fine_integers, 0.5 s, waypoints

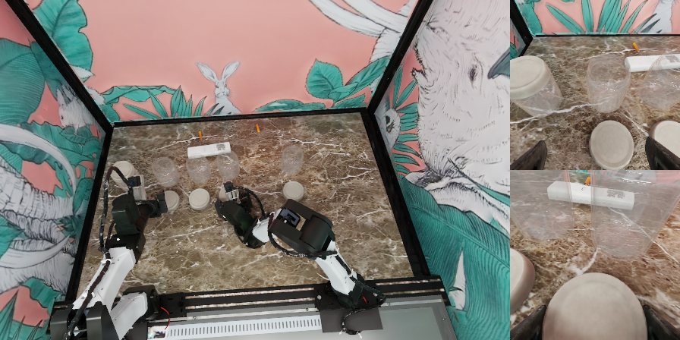R 367 60 18, 85 29 -44, 33 -95 0, 82. L 337 319 136, 87 3 -50, 4 -100 1, 89. Camera -82 -28 992, 49 -1 -87, -6 -100 -2
36704,5962,1772,-24979,-4219,-15502,8196,33696,31851,13572,-27072,-601,-15655,8933

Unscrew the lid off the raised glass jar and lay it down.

36483,5417,1296,-25258,-4273,-15472,9060,35206,40092,8677,-23854,-3152,-17553,9058
